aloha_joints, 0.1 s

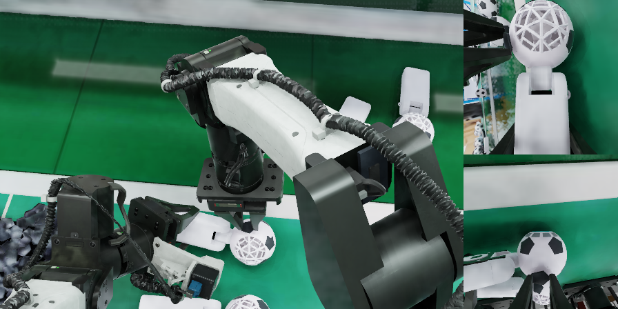R joints 34 115 91 -82 0 36, 259 1 79, -23 -15 -96, -1 -99 16, 17. L joints 1 66 12 8 34 103, 258 85 47, 59 -55 -59, -60 18 -78, 44. Camera -20 -5 709, 52 5 -85, 10 -100 0
[0.020, 1.152, 0.218, 0.145, 0.600, 1.803, 0.47, 0.600, 2.009, 1.584, -1.425, -0.004, 0.624, 0.18]

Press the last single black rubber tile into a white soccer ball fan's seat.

[0.020, 1.152, 0.218, 0.144, 0.600, 1.804, 0.00, 0.599, 2.029, 1.581, -1.428, 0.000, 0.623, 0.00]
